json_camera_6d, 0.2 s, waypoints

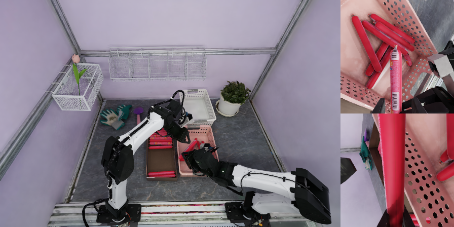R 69 211 793, -56 -13 82, 40 83 40, 16. L 81 138 798, 60 60 53, 59 13 -80, 32. Camera 870, 0 -64 -77
{"right": {"position": [0.069, 0.211, 0.793], "rotation": [0.731, -0.546, 0.410, 0.395, 0.828, 0.398], "gripper": 0.016}, "left": {"position": [0.081, 0.138, 0.798], "rotation": [0.547, -0.790, 0.278, 0.587, 0.125, -0.799], "gripper": 0.032}}

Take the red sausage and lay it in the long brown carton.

{"right": {"position": [0.066, 0.193, 0.777], "rotation": [0.751, -0.521, 0.406, 0.322, 0.826, 0.463], "gripper": 0.009}, "left": {"position": [0.083, 0.138, 0.792], "rotation": [0.507, -0.819, 0.267, 0.588, 0.102, -0.803], "gripper": 0.032}}
